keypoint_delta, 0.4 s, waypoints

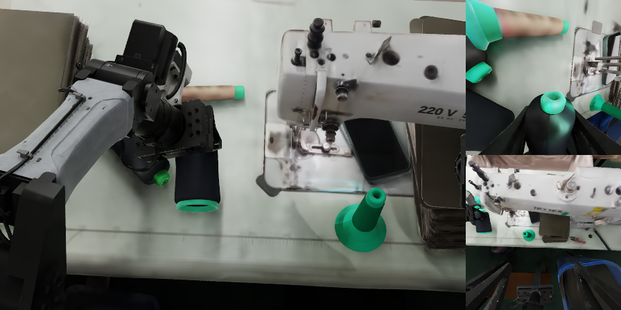R 272 531 273, 1 86 50, 100 -1 0, 95. L -49 788 441, 41 89 19, 91 -41 -5, 58. Camera 849, 0 88 48, 100 0 0

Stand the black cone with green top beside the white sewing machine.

R500500500 L497480476531453515571456555
